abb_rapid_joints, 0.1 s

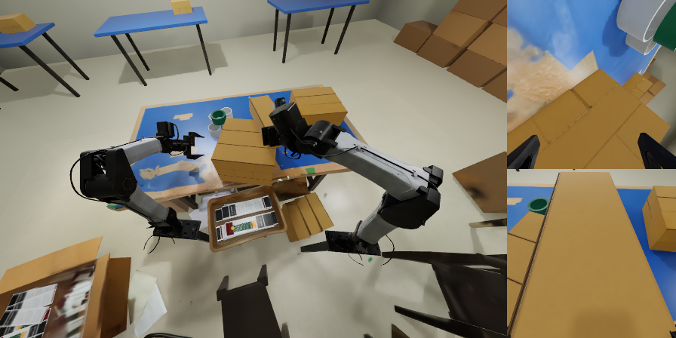R joints 57 105 108 -44 32 24, 346 -37 314, 80 26 -55, 30 -95 -1, 89. L joints 8 96 60 -19 40 -80, 411 349 124, 53 -57 -63, 75 -3 66, 94. Camera -84 3 717, 52 7 -85, 8 -100 -3
T_ROB_R: MoveAbsJ [56.7,104.6,108.3,-43.7,31.7,23.9], vmax, fine, tool0;
T_ROB_R: g_MoveTo 88.8;
T_ROB_L: MoveAbsJ [7.8,95.7,60.1,-18.7,39.5,-80.4], vmax, fine, tool0;
T_ROB_L: g_MoveTo 93.9;

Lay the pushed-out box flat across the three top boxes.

T_ROB_R: MoveAbsJ [60.9,108.3,113.4,-40.9,42.4,29.7], vmax, fine, tool0;
T_ROB_R: g_MoveTo 48.9;
T_ROB_L: g_MoveTo 94.6;
